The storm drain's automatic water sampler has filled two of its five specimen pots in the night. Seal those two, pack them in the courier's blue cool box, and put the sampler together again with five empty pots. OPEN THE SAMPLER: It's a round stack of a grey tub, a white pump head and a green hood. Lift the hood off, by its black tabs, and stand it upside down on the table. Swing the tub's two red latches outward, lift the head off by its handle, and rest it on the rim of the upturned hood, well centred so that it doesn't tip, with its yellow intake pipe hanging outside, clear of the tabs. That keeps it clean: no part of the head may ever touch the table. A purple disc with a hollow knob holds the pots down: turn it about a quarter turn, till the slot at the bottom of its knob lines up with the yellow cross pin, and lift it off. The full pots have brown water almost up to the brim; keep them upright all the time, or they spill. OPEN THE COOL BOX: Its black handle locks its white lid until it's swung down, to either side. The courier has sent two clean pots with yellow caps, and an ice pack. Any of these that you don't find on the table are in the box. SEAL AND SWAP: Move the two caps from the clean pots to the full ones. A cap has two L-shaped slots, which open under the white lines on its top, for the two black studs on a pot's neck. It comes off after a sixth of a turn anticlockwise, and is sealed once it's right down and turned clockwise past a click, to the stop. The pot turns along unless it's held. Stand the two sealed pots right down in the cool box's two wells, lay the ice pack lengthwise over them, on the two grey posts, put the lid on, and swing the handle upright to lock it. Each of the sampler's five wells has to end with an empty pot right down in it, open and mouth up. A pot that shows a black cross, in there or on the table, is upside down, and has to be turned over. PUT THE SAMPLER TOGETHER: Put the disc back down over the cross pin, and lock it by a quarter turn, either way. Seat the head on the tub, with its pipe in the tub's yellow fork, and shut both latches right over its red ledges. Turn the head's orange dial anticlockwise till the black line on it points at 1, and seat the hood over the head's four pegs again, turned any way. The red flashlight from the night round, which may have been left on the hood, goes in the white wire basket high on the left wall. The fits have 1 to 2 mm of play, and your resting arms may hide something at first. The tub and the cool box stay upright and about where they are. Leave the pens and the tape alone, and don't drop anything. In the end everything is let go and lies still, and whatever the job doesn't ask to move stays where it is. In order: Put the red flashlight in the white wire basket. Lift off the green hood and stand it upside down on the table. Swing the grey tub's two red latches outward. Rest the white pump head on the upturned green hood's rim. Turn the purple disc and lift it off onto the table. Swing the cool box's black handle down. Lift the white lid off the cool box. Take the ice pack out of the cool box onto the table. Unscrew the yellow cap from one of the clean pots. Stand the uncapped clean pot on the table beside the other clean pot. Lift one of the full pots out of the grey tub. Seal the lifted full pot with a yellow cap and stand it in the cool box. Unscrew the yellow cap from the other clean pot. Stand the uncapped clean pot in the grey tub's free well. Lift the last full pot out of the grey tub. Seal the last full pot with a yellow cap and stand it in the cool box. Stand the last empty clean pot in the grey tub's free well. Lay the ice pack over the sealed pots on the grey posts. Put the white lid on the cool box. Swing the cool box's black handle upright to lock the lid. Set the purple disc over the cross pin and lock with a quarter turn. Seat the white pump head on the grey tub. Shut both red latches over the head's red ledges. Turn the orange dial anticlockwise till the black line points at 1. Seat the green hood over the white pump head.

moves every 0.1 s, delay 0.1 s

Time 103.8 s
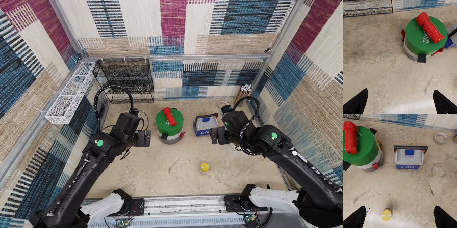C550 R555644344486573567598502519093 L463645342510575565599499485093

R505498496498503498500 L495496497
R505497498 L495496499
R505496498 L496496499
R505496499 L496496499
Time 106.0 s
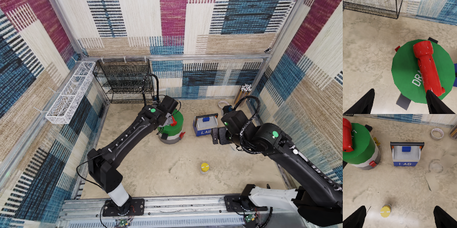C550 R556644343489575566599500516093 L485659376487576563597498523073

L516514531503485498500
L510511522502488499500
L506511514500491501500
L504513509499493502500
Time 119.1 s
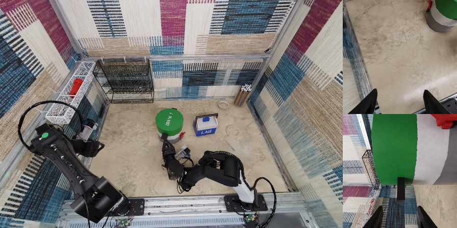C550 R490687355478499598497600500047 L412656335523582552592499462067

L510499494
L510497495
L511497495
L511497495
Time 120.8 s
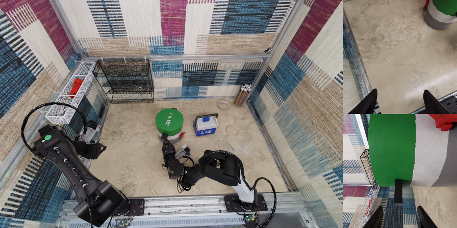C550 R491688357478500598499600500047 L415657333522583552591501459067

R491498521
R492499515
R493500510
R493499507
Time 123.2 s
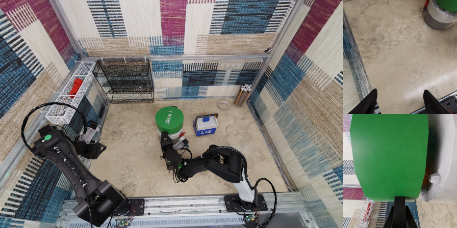C550 R488680366478501598502600500012 L415657334523583552591500459067

R489464492513497470490
R486483489516496457490
R482489485519495450490
R478493483521494448490
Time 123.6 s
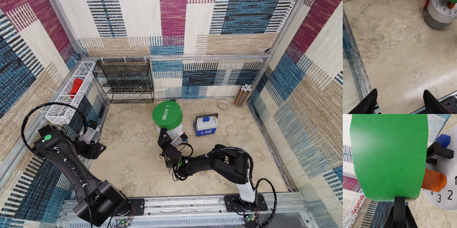C550 R486674365476499597533594509012 L415657334523583552591500459067

R477497482524494447490
R478496482526494448490
R479492483528494449490
R480488483529494451490
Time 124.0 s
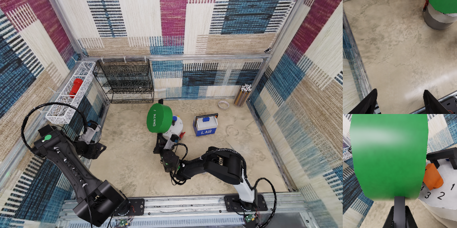C550 R481682361468499595579556527012 L415657334523583552591500459067

R481486482529494453490
R480486482529493453490
R480486481529493454490
R479486482529493454490
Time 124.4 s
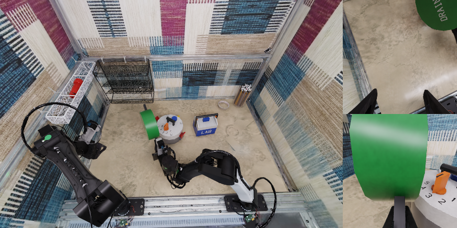C550 R476687357460499592592495540012 L415657334523583552591500459067

R479487482530493455490
R479487482529493455490
R479487482530493456490
R480488482530493456490
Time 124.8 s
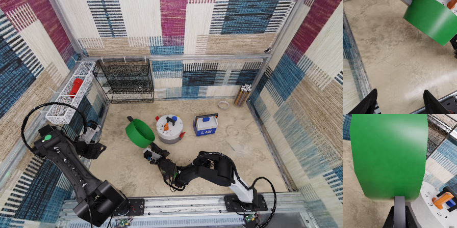C550 R472692353453502588569438538012 L415657334523583552591500459067

R480490481531493457490
R481492481532493458490
R483493483529493465490
R485493485525493471490
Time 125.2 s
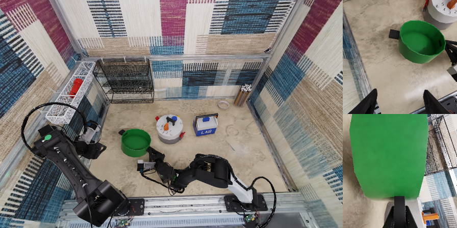C550 R468698348447506585522405520012 L415657334523583552591500459067

R488493489517494483490
R489493492511496493490
R490495494506497501490
R491497495502498506490
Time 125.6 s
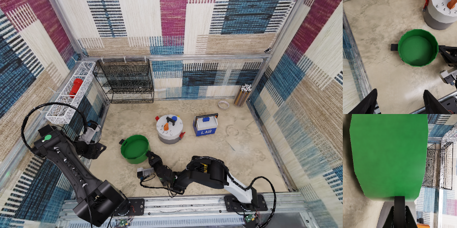C550 R466704346444509582492400506012 L415657334523583552591500459067

R493500495500498506490
R495503494499498505490
R495503494499498504490
R496503494498498504490
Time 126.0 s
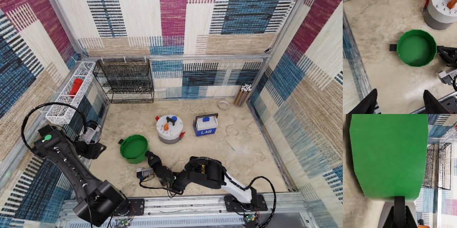C550 R465705346444507582494400504012 L415657334523583552591500459067

R496502494498498503490
R496502494498498503490
R496502494498498503490
R496502494498498503490
R496502494498498502490
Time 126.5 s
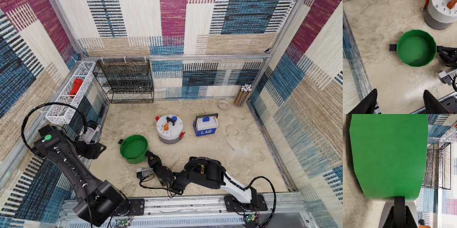C550 R465705346444507583495400505012 L415657334523583552591500459067

R496501494
R497501494
R497500495
R497500496
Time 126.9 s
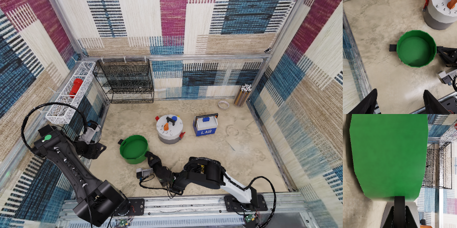C550 R465706346444507582496400506012 L415657334523583552591500459067

R498501497
hold
hold
hold
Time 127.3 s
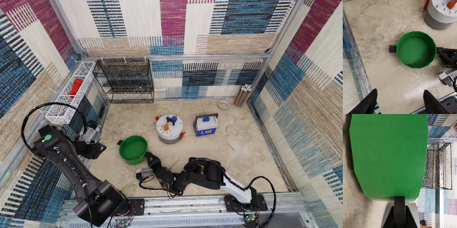C550 R464706345443507582497400506012 L415657334523583552591500459067

R499501500500500500514 L507502508
R499501500500500500506 L514505515501501500500
R500502499498500499512 L528512533502502500489
R504498502497502499500 L536516545503500501489
R506496503495503498513 L541517557504499502484
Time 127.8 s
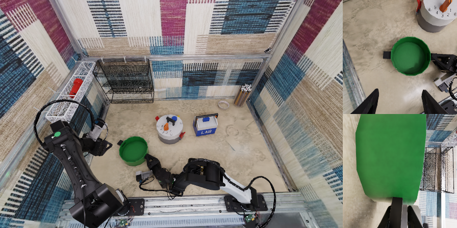C550 R463708343441509580494400507023 L423660339529582549588497453059

R507497502494503496509 L538516564506495503490
R507497501493503495510 L535515569507493503484
R508497501494503495506 L534517573507492503489
R513493494496503497500 L534518576508492502484
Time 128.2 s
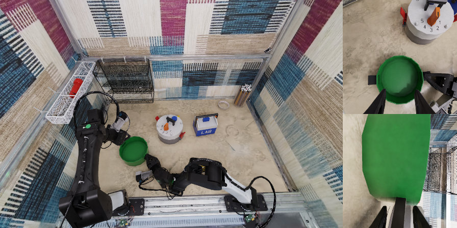C550 R463710342441516579491401513037 L442667355534581547584496445039

R519490488498503498500 L535517576509492502490
R527480486497503499500 L537514576510493502485
R532471489495505500500 L539510578511494502489
R539451511487509503493 L541503581513495501486
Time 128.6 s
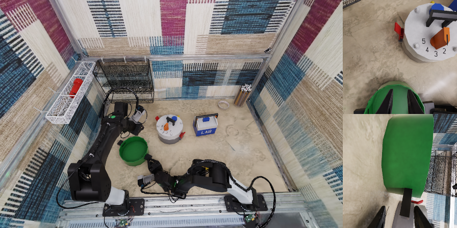C550 R467711336440523577486403518039 L458678374535582545583495444019

R542433530480512505493 L543501581514496500491
R548433544471517507489 L535500569513496500494
R557448552464521506493 L527500557512496501500
R561472550456523504489 L513501540510495501496
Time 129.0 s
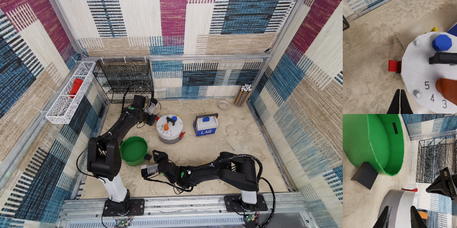C550 R476690343444533576496407538028 L474684394536580548582497442002

R565489542450523501493 L505502530509495501500
R569494537447524501489 L499502522508495501500
R571491532446525502492 L498503517507496501500
R569493525447527504491 L497504514506496502500
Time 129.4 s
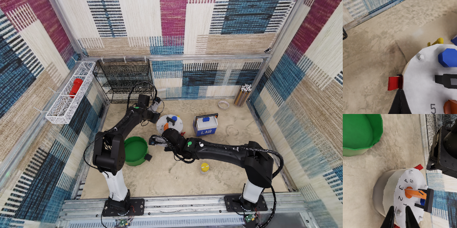C550 R491680362457562566516434573014 L477686400536578552582499443000

R565501519447528505495 L497506511505497502500
R556524510449527504500 L497505510504497502500
R551540503450527502500 L497503509504497502500
R538542493462520500495 L497502509504497502500
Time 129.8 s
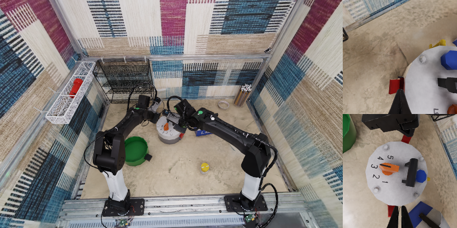C550 R508675376465583544545474585005 L477687400536577553583500444000

R525532490475514500495 L497502508504497502500
R514520488487507500500 L497502508503497502500
R509514492494503500500 L497501507503497502500
R510513497497502498500 L498500505502498501500
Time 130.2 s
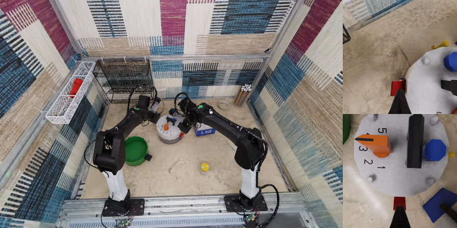C550 R513685374468592525557497582000 L476688402535576555583502445000

R509508501 L499499503
R508503504
R508502504
R509503503
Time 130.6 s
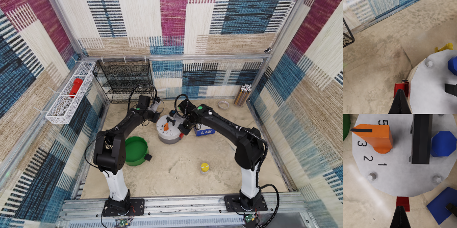C550 R514687373469592523558499582000 L476687403533575557584503446000

R509502503
R509503503
R508501502
R506499502
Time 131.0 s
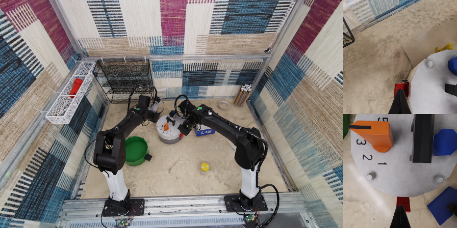C550 R514688373469592523558499582000 L476687403533575557584503446000

R505497503
R504497503
R503497502
R502497501
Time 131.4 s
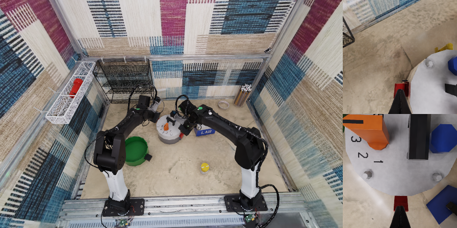C550 R515689373470593523558499581000 L476687403533575557584503446000

R501497500
R500496500
R499496500
R499496500
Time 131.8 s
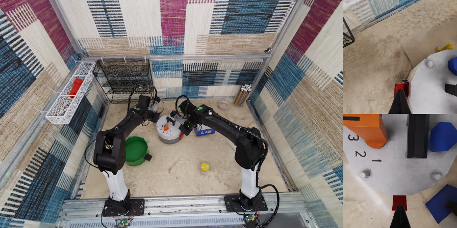C550 R516689373471593523558498581000 L476687403533575557584503446000

R499496500
R499496500
R499496500
R499497500
R499498500
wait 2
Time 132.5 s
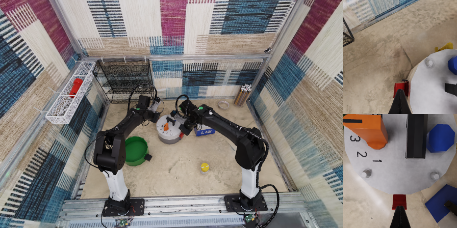C550 R516688373470593524558498581000 L476688403533575557584503446000

hold
R500504500499500500500 L500505500499500500500
R500508500498500499500 L501510500498500500500
R500513500497500499500 L501515499497500501500
R500519500496500498500 L501518499496500501500
R500522500495500497500 L501516499497500501500
R501526499494500497500 L500513499497500501500
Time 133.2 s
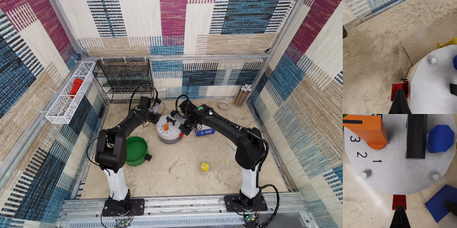C550 R516688373470592524558498581000 L476692402533578554584502446000

R501527499494500496500 L500509500
R501528499494500496500 L500505500
R501526499494500497500 L500503501
R501523499495500497500 L499502501
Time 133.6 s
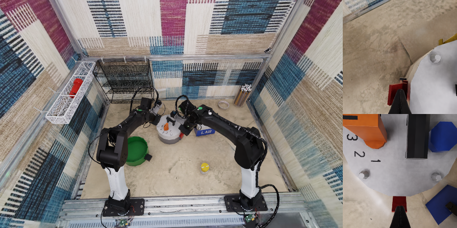C550 R516690373471593523558498581000 L477695402533579552584501446000

R505524496495500497500 L496503503
R509526493495500497500 L493503505
R511527491495500497500 L490505507
R511520491496500498500 L489505509
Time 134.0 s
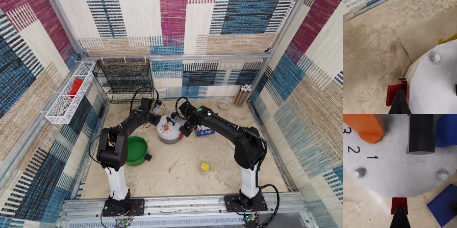C550 R517693373472594521558499581000 L477696402533579551584500445000

R509512492 L486504512
R508508493 L483504514
R507507494 L483502514502498502500
R506507494497500499500 L484500513503498502500
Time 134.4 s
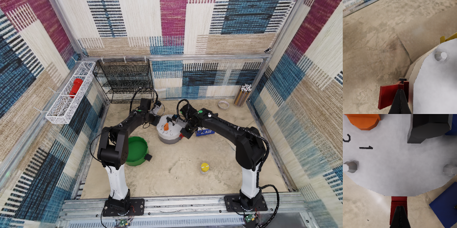C550 R518696372473594521558499581000 L476698402535580549583498444000

R505508494497500499500 L487500510503499503500
R505508494497500499500 L489499509502499503500
R505508494496500498500 L490500509502499503500
R505508494496500498500 L489499509502498503500
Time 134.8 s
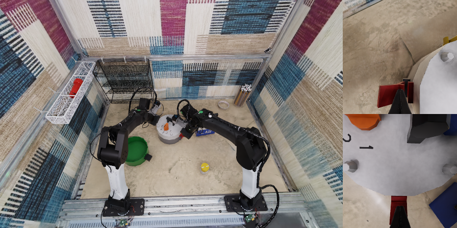C550 R518696372472593522558498581000 L475698403535579550583498444000

R505507494496500498500 L489499508502498503500
R505507495496500498500 L491499506502498502500
R504507495497500498500 L493499505
R503506496 L495498503
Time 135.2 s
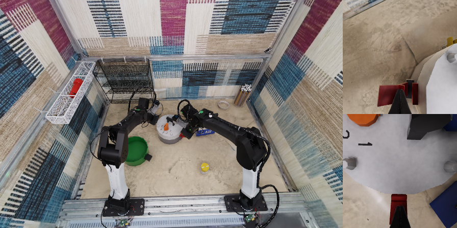C550 R519696371472594521558499581000 L474699405535579550583499444000

R501505497 L497498503
R500503499 L498497502
L499497502
L500498501
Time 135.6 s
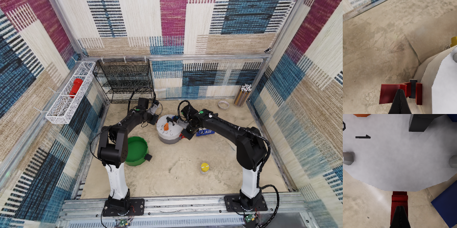C550 R520697370473594519559500581000 L472699405533579551584500445000

L502498500
L502498500
L502498500
L502498500
L502498500
L502498500
L502498500
L501498500
L501498500
L501498500
L501498500
hold
L501498500
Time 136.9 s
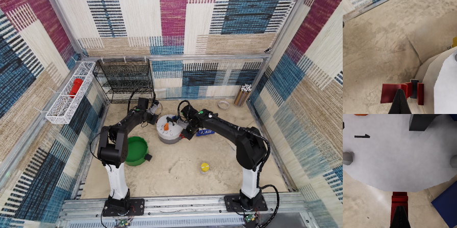C550 R520697370474595519559500581000 L472699405533579551584501446000

hold
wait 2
R500491501 L501489500
R500482501 L501480499
R499468500501500501514 L498468496500500500514
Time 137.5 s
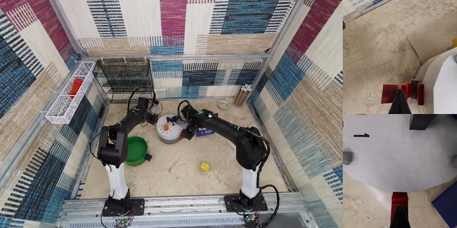C550 R520697370474595518558500581000 L472697406533579552584501446000

R498456501502500502505 L496460490499500500506
R496442501506500508507 L482459471498499501507
R494431500510500513500 L468459455498498501500
R487432504514500519515 L455465438497497501514
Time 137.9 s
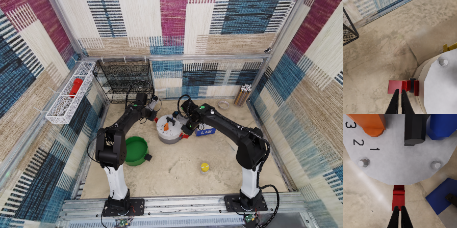C550 R519687371472594520558500581007 L470687404532578553585502447007

R478428511518500524511 L451475429495497501510
R464449528520501526514 L454482427494499500515
R454474541519501526509 L457486427494500500510
R453495544516501522509 L458487426494501500515
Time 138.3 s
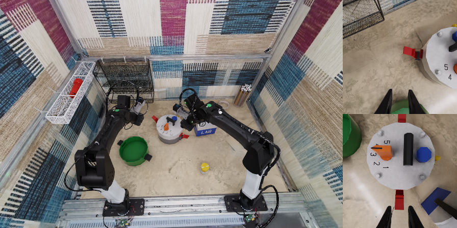C550 R514674375457585532558499581025 L452674386527578556588504453026

R455504543514501519505 L460487425493501500511
R462504536511501516505 L462487424493502499516
R468497529510501515500 L464488424492503498511
R475489522510500513500 L465490422491503497515
